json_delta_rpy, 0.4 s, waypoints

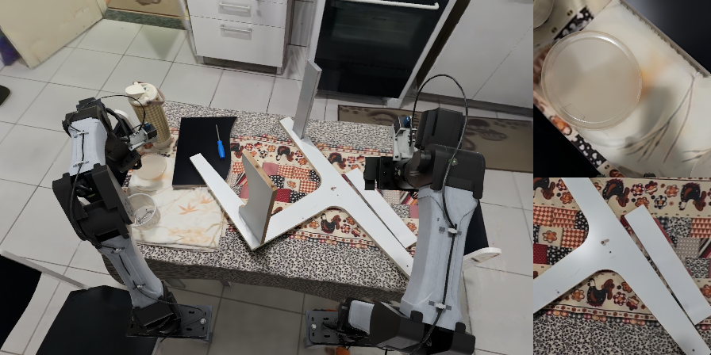R 282 -271 309, 48 1 -88, 2 -100 0, 92. L 412 389 109, 21 -13 -97, -71 -70 -6, 22. Camera -86 -3 891, 52 0 -86, 4 -100 2

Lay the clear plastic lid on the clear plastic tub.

{"right": {"position": {"x": 0.2, "y": 0.0, "z": 0.3}, "rotation": {"roll": 0.0, "pitch": -0.1, "yaw": 0.0}}, "left": {"position": {"x": 4.5, "y": -14.2, "z": -61.3}, "rotation": {"roll": -1.7, "pitch": 4.2, "yaw": -15.9}, "grip": 0.26}}
